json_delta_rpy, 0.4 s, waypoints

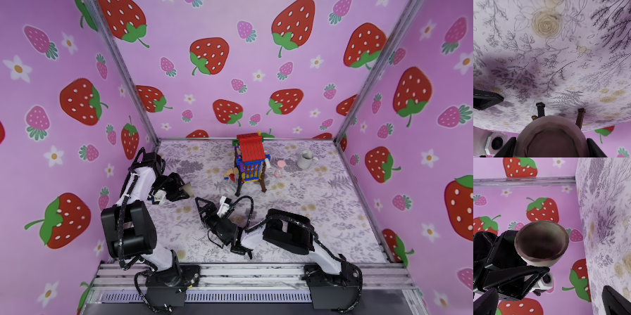R 244 218 124, 73 68 1, -1 3 -100, 89. L 303 287 140, 19 -48 -86, 92 39 -2, 58. Camera -124 55 882, 64 0 -77, 0 -100 -1

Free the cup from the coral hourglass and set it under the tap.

{"right": {"position": {"x": 15.0, "y": 4.3, "z": 9.8}, "rotation": {"roll": 3.5, "pitch": -1.9, "yaw": -3.8}, "grip": 0.95}, "left": {"position": {"x": -0.3, "y": -0.1, "z": -0.2}, "rotation": {"roll": 0.0, "pitch": 0.1, "yaw": 0.1}, "grip": 0.55}}
